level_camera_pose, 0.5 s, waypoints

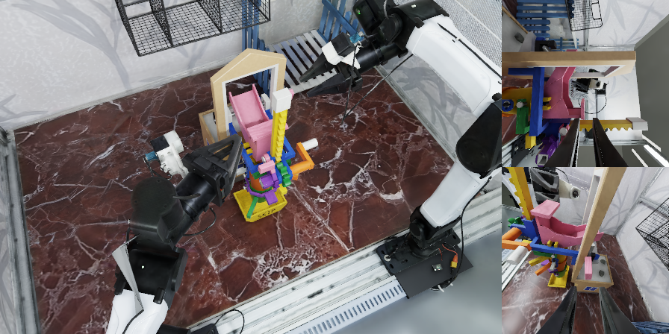R 119 546 521, -88 38 -28, -40 -28 87, 32. L -26 509 346, 57 -2 82, 0 -100 -2, 19. Camera 857, 0 86 51, 100 0 0
R530637380412538472460472587032 L493627337557498582500400498019

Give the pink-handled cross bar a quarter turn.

R524639381411537474462471588032
